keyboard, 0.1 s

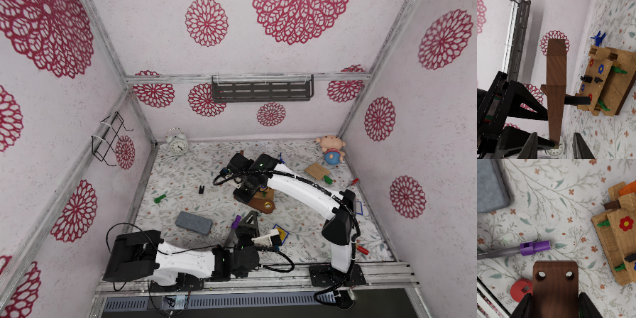R 6 685 386, -23 96 17, 56 -2 83, 36. L 44 682 300, 26 7 96, 20 97 -12, 29. Camera 891, -1 77 64, 100 1 0

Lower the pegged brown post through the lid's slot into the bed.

R> x36 L> d1 w3 x1
